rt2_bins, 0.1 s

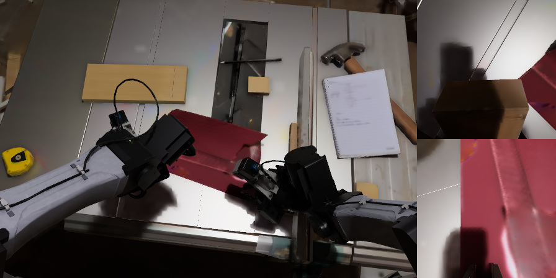R 245 -91 15, 32 66 -68, 90 -44 0, 13. L 268 139 79, 34 21 -92, 41 -91 -6, 42. Camera -1 -2 849, 40 -1 -92, -1 -100 0

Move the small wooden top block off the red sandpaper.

0 128 128 128 128 128 128 221 126 131 122 118 145 150 146
